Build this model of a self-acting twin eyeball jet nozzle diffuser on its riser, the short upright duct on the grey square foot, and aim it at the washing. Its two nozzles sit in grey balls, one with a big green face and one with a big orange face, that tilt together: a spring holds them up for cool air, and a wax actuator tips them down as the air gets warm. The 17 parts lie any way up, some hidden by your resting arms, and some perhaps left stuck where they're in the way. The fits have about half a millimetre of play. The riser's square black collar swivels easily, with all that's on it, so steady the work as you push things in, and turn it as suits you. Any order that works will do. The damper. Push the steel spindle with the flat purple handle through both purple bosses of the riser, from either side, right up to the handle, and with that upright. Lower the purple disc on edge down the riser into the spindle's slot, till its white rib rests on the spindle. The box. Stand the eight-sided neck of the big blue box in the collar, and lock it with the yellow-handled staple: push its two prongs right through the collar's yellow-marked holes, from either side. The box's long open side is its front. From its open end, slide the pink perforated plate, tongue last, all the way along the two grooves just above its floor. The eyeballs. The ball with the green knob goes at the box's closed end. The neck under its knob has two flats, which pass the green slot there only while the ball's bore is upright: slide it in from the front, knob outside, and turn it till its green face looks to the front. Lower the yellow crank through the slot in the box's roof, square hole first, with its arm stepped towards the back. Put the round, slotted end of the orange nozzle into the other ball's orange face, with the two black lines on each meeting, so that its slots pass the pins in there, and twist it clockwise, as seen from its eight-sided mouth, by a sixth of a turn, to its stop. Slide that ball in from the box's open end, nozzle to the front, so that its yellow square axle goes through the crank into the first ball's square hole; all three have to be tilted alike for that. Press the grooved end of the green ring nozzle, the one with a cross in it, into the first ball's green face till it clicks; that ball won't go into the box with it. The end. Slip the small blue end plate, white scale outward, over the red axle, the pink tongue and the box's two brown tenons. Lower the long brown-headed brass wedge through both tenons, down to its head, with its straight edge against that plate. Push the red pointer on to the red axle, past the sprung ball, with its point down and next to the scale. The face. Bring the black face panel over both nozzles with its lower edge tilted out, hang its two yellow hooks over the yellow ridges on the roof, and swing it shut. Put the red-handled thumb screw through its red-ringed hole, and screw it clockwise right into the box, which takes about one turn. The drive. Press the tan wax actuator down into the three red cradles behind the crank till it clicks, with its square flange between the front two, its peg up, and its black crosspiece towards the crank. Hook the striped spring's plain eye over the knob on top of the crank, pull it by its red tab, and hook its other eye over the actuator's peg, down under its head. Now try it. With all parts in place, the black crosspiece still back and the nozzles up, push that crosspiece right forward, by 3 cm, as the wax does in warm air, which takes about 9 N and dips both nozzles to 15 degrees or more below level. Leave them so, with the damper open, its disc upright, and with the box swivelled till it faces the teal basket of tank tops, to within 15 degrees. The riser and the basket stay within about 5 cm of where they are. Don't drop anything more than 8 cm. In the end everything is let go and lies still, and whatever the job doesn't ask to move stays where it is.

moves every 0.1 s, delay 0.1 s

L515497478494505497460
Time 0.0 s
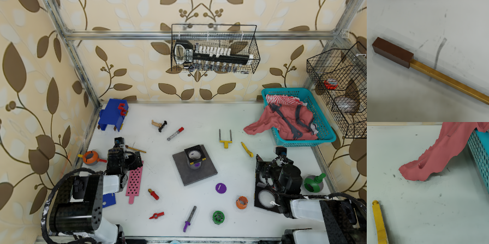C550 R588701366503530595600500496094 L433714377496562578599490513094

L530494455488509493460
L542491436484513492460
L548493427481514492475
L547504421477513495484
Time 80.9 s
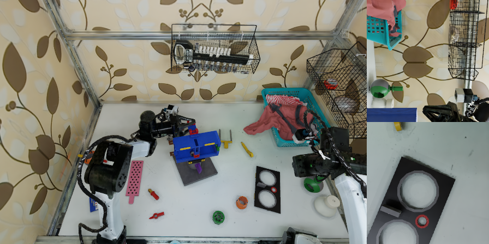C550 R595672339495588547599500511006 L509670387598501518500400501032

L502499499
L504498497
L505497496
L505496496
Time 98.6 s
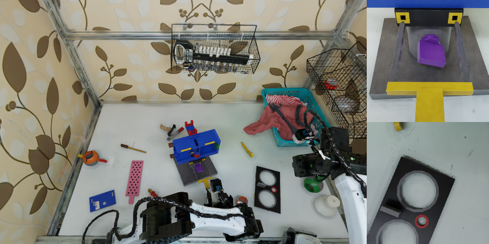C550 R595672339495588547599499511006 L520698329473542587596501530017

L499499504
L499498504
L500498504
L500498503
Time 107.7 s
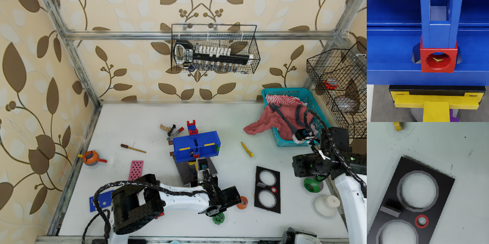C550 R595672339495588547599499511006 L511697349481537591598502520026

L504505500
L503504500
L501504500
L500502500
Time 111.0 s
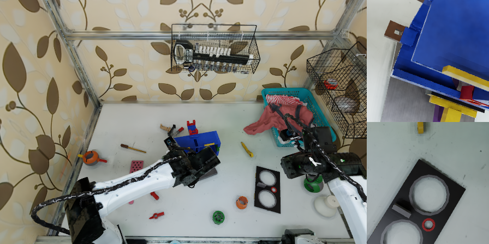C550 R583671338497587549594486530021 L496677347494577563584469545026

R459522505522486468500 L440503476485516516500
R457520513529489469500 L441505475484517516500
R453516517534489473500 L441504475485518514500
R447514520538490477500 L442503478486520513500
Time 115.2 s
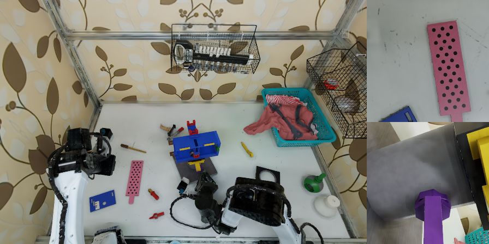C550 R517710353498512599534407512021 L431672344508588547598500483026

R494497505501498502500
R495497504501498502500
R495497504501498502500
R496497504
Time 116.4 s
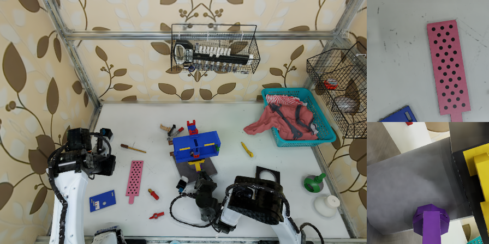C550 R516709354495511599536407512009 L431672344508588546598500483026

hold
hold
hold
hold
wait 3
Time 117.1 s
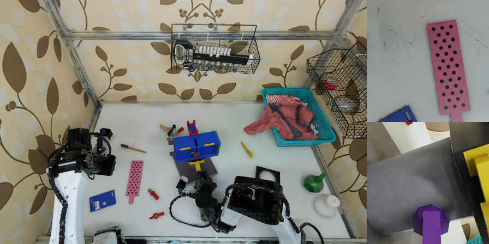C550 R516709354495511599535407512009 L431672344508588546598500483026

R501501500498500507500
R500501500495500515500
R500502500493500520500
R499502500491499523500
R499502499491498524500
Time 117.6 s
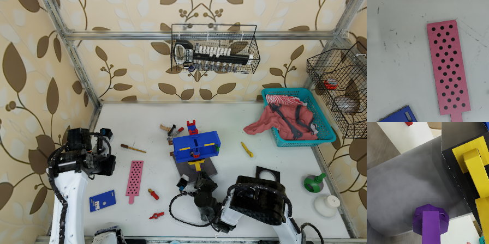C550 R516710354495514599547413514009 L431672344508588546598500483026

R499502499490498526500
R499502499490497527500
R499502499490497527500
R498502499490497528500
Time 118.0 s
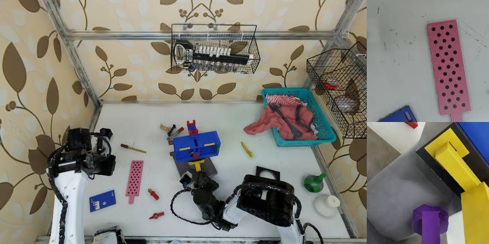C550 R515710354492520598565427520009 L431672344508588546598500483026

R498502499490497528500
R498502499490497528500
R498501499489497528500
R498501499489497528500
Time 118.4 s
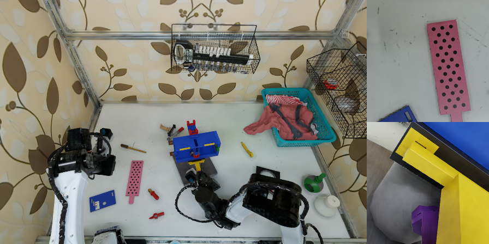C550 R515711354485526596582449526009 L431672344508588546598500483026

R498501499489498529500
R498501499490498528500
R497501499490497528500
R498500499490497527500
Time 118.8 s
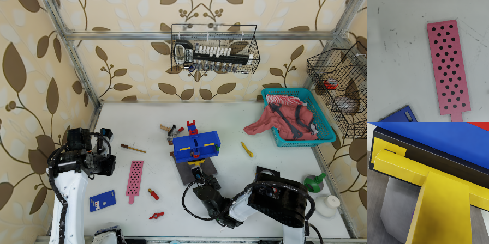C550 R514711353479529594591470529009 L431672344508588546598500483026

R498500499491497525500
R498500499492498520500
R499500499494498516500
R499500499495498511500
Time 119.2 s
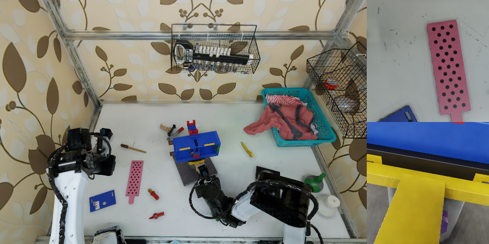C550 R514711353474530592595490531009 L431672344508588546598500483026

R500500499497497508500
R500500499497497505500
R500500499498497504500
R500500500499499501511
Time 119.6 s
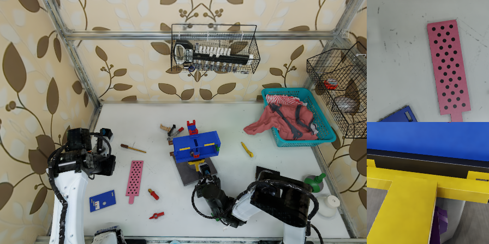C550 R514711353472530591595496530009 L431672344508588546598500483026

R500500500500500500511
R500500500500500500508
hold
R502501499
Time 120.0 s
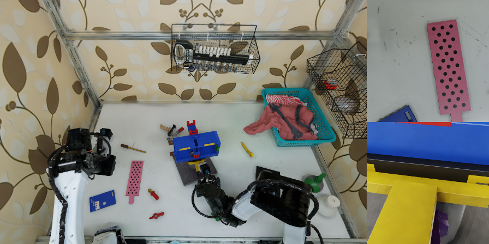C550 R513711354472530591595497530019 L431672344508588546598500483026

R502502499
R502502499
R502502499
R502502499
R502502499
R502502499
R502502499
R501502499
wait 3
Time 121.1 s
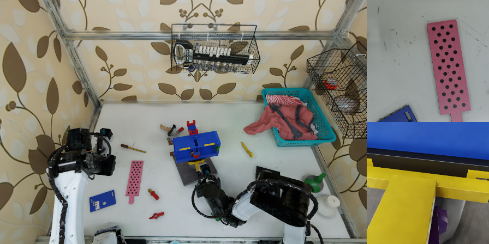C550 R514712353472531591595497530019 L431672344508588546598500483026

R504496488
R507492477
R509488471
R506480472
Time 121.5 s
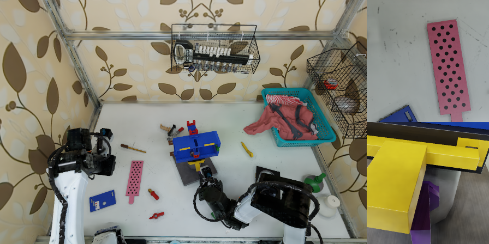C550 R516713348472533590595495531019 L431672344508588546598500483026

R505482481501502503500
R506488487
R504494493
R503496496
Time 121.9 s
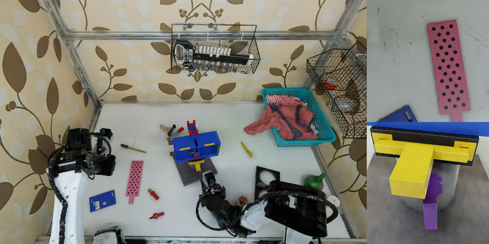C550 R517709343472531591595497530019 L431672344508588546598500483026

R501495498
R501494498
R500494498
R499494499
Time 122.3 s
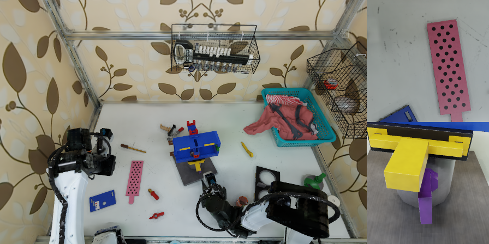C550 R518709343473532591595496530019 L431672344508588546598500483026

R499497499
hold
hold
hold
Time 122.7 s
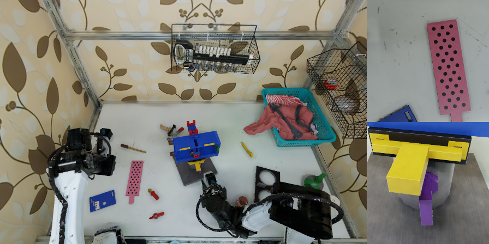C550 R518708342473531591595496530019 L431672344508588546598500483026

hold
R522488500495502493500 L506514504492498499540
R545479499491505486500 L512529508485496498540
R564471498486507482500 L516542512479494498533
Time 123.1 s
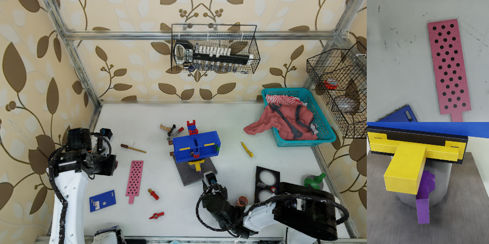C550 R520705342474533591596495529019 L431673344508589544599500483054

R573482496480507476500 L517547513476492499513
R575499492473505472500 L515546514477490502507
R574502489469504473500 L514541515480490504500
R575501486467503478500 L512536516483490506500
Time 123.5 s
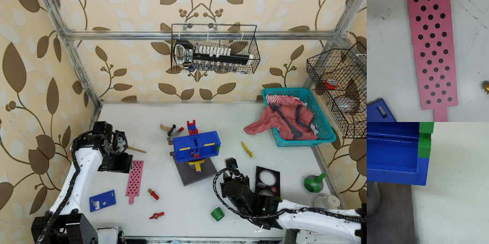C550 R541690344488544589597488519019 L437689347508598518599494488077

R574497483466502482500 L511530517486491507500
R571494481466500488500 L508519515491493507500
R566491480466498493500 L506511512494494506500
R561489479468497500500 L502504508498496504500
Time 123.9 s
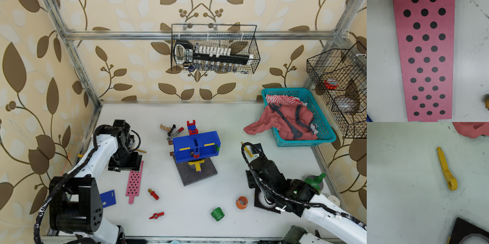C550 R567682345505565576598482509019 L441700351502600501600498494077

R556487479470495505500 L501500506499497503500
R545487480474493510500 L500498504
R535487484478491513500 L501498504
R516493487483488513500 L501498503
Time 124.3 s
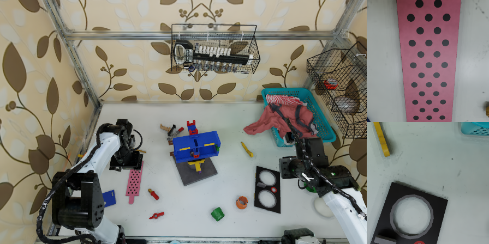C550 R592674342511581557599487499019 L441701352500600500600500497077

R503497491488487512500 L501499503
R491500493493487509500
R489500496496489507500
R489499499498492505500
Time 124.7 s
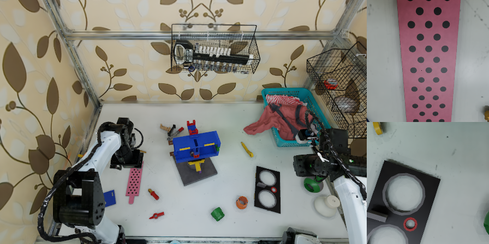C550 R598673339502588548600495504019 L442701353499600500600501497077

R491498502499494504500
R493497503500495504500
R494497503500496503500
R495498503500496503500
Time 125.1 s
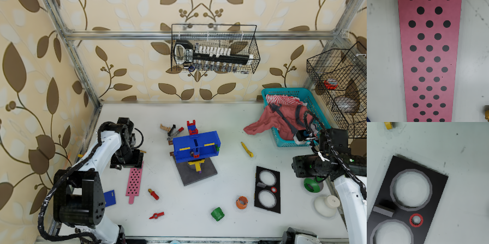C550 R596672338499588547600497508019 L442701353499600500600501497077

R497499501
hold
hold
hold
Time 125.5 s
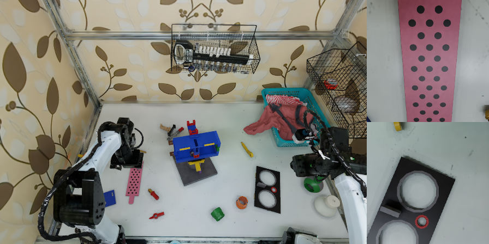C550 R595672339495588547599500511019 L442701353499600500600501497077

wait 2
L500517500
L500535499
L500549498
L500554499
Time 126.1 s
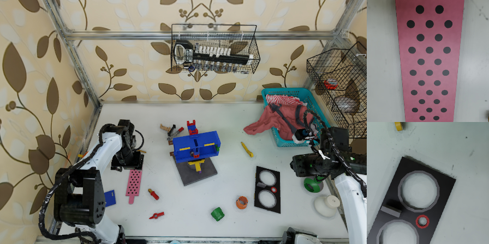C550 R595672339495588547599500512019 L442706352499600498600501497077

L501544505503500499500
L501536508505500499500
L501525508505500499500
L500518506504500499500
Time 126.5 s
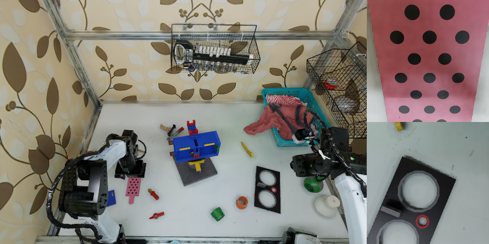C550 R595672339495588547599500511019 L442719351499600496600501497077

L500512504
L500510501
L500508498
L499507496
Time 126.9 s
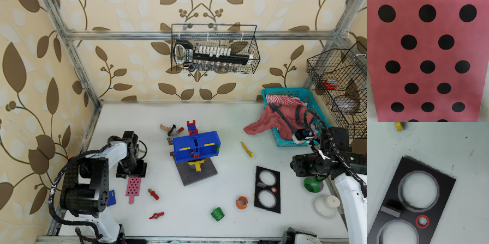C550 R595672339495588547599500511019 L442722353499600500600501497077

L499506495
L499506495
L499506495
L500505496
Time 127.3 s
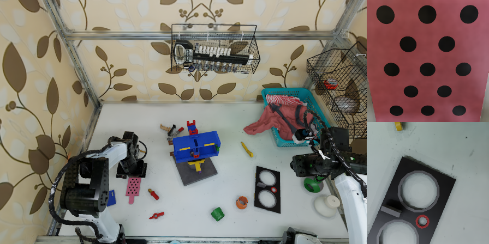C550 R595672339495588547599500511019 L442722353499600500600501497077

L500503498
L500502499
L500502499
L500502499500500500460
L500502499500500500460
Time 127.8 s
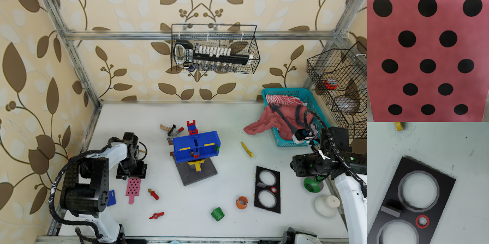C550 R595672339495588547599500511019 L442723352499600499600501497068

L500502499500500500460
L501502498500500499460
L501502498500500499460
L501502498500500499460
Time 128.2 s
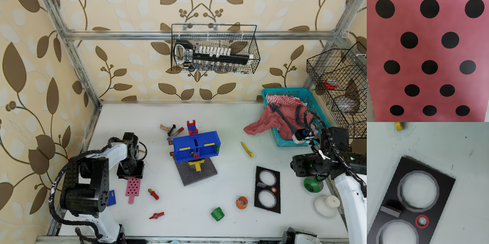C550 R595672339495588547599500511019 L441723352498600499600502497055

L501502499
L501502498
L501502498
L501502499
L501502499
L501502498
L501502499
L501502498
R497474498499498499510 L501496499
R493449495498496498510 L500489499500500500490
R475450483496485490506 L499480500
R456472466491475484500 L499471501
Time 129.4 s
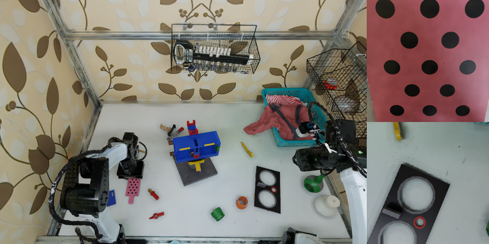C550 R595660341496587550599496513029 L441723352498600499600502497055

R446502450489469478500 L507458496502505499490
R453510448492471474500 L514447490503510497490
R461508452502473473500 L524442479503518494490
R466507459509475474500 L532442471502524492490
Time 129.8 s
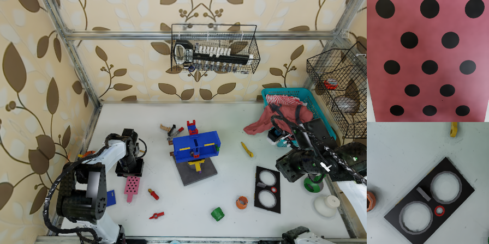C550 R570655326493589545578477558029 L444711351499600501600501490055

R470508466516477477500 L536444465500527491490
R471505472521479481500 L537445462499528491490
R471505478526479487500 L537445462499529490490
R468504483528478493500 L537446460499529490490
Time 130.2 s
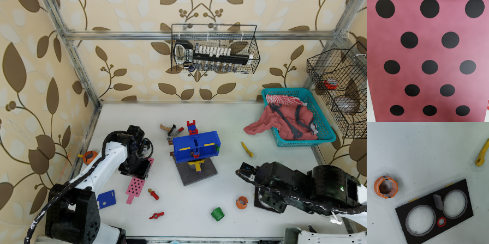C550 R556657314490584554548457576029 L454698343506600502594495466055

R463513490528475495500 L542452462499530489490
R455518494527472498500 L548459464499531488490
R447528498527469498500 L555477472498531488490
R439533499527466497500 L560492481499530488490
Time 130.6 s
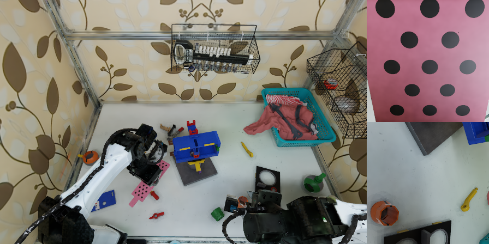C550 R544664307477571567519436575029 L468686333514599498578488438055

R432537498529464496500 L563504489499529488490
R427536496531464496500 L566510497500528487490
R423533494534465497500 L569509503502527485490
R420531493536466497500 L572506505503528483490
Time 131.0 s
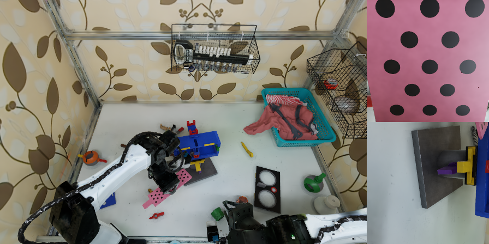C550 R525684306456556570482418555029 L488691328519597487551479417055

R426523502532474500500 L569504505503526483490
R431514510527480503500 L565502504502524484490
R445503513520486507500 L550498503502519486490
R459494511514490509500 L538495503502514488490
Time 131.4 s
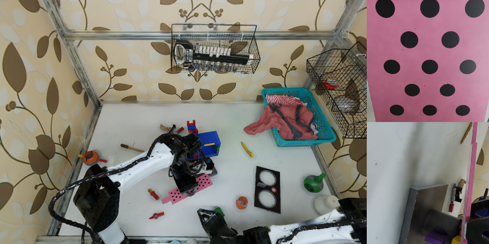C550 R508696307445545570465411529029 L504696328523596483530476408055

R475486503508493509500 L524491502501509490490
R486487499505495508500 L517489501501505492490
R494494498503497504500 L513488500500504493490
R497499498501497502500 L511489500500503494490
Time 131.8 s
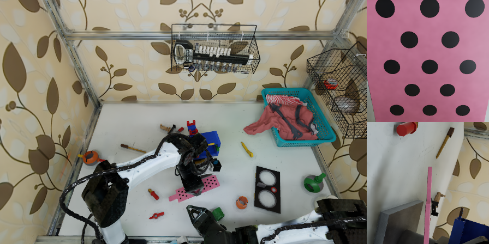C550 R500694309438535571469407519029 L509698329526595482522476406055

R500503498 L511489500500503494490
R500504498 L510489500500502494490
R501504498 L509491499500502495490
R501504499 L505494499500501497490
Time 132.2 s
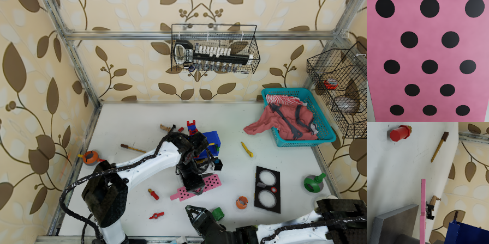C550 R500693309437534570470406518029 L510696329529594482520475405055

R501503500 L503496499
R501502500 L501498500
hold
hold
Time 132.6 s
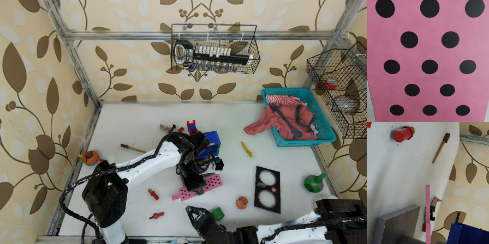C550 R500694308436534569470406518029 L511695329531593481519475405055

hold
R491505510
R482510519
R475513527
R467506526
R465496522501497506500
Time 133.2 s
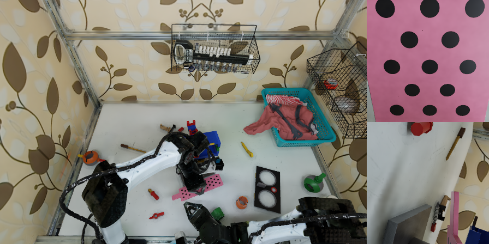C550 R498702315440538570465409520029 L511695329531593481518475405055

R467492519501497507500
R471487516501498508500 L500499498
R473483515502499509500 L500498498
R476478513502500510500 L501498497
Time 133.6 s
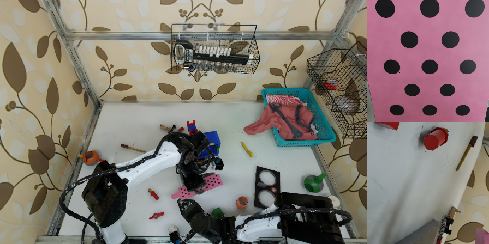C550 R492708320440542568461410520029 L511695330530594483518477404055

R479475513503501511500 L501498497
R481473511503501511500 L501499496
R483472510503501511500 L501499496
R484471510503502511500 L501500496
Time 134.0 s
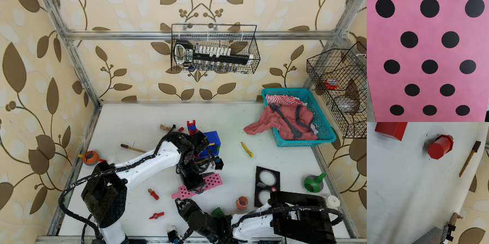C550 R490709321439543567460411520029 L511695330530594483519477404055

R484471510503502511500 L501500496
R484471510503502511500 L501500496
R485471510503502511500 L501500497
R485471509503502511500 L502501496
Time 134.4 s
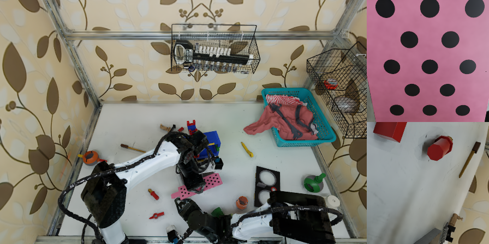C550 R490709321439542567460411520029 L511695330530594484519477404055

R486472508503502511500 L502501496
R486472508503502511500 L502501496
R486472508503502511500 L502501496
R486472509503502511500 L502501496
R486472508503502511500 L502501496
R486472508503502511500 L502501496
R486472508503502511500 L502501496
R486472508503502511500 L502501496
R486472508503502511500 L502501495
R486472509503502511500 L502501496
R486472509503502511500 L502501496
R486472508503502511500 L502501496
R486472508503502511500 L502501496
R486472508503502511500 L502501496
R494468501503502511500 L502501496
R500464492503502511500 L502502496
R508461485503502510500 L502501496
R515458481503503511500 L502502496
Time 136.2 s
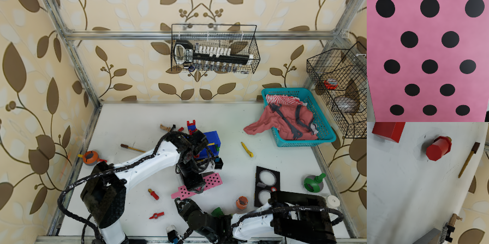C550 R490708320438542566460410520029 L511694330531593482519476405055

R519460481502504510500 L500503499
R523467482502506508500 L498504502
R526480483500506503500 L496505505502500503490
R529497481499505497500 L495505507502500503490
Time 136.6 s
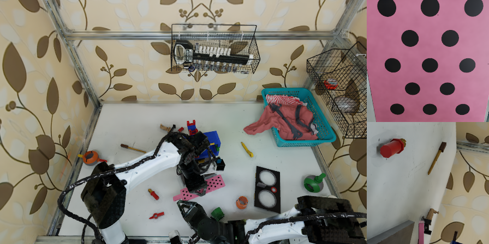C550 R493694313433532567472406517029 L513694327533592479518473405055

R526506487499504494500 L495505506502500503490
R523509492499504494500 L496505506502500503490
R518510497500504495500 L496505505502500503490
R515510499500503496500 L497503504
